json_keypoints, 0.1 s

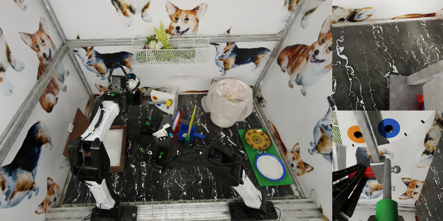R 359 151 217, 100 6 -5, -4 -15 -99, 18. L 487 186 256, 64 -44 -63, -31 -90 32, 15. Camera -128 69 894, 63 -1 -77, -3 -100 -1
{"right": {"points": [239.8, 143.6, 223.4, 360.3, 154.0, 235.9, 358.6, 148.4, 198.2]}, "left": {"points": [410.6, 239.1, 331.8, 482.1, 170.7, 261.8, 492.6, 201.6, 250.8]}}

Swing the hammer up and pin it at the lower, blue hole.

{"right": {"points": [246.2, 149.0, 224.5, 366.5, 152.1, 228.6, 365.6, 149.3, 208.8]}, "left": {"points": [405.1, 237.3, 341.5, 481.8, 179.1, 269.2, 487.9, 197.4, 263.8]}}
